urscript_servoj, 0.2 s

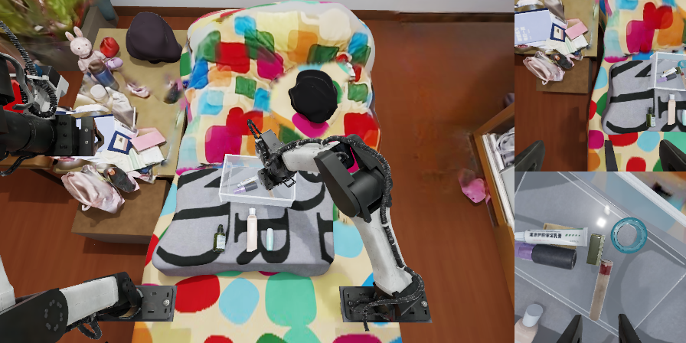R joints 35 139 85 -25 -1 5, 380 -44 81, 16 13 -98, 49 -87 -4, 30. L joints 14 77 98 -84 6 12, 273 357 493, 48 0 -88, 1 -100 1, 94. Camera -32 7 964, 45 0 -89, 0 -100 1
servoj([0.6044, 2.4188, 1.4921, -0.4355, -0.0238, 0.0926]) # right
rq_move(175) # right
servoj([0.2357, 1.3396, 1.7182, -1.4671, 0.1108, 0.2019]) # left
rq_move(0) # left

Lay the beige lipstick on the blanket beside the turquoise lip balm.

servoj([0.6043, 2.4656, 1.4879, -0.3843, -0.0268, 0.0851]) # right
rq_move(176) # right
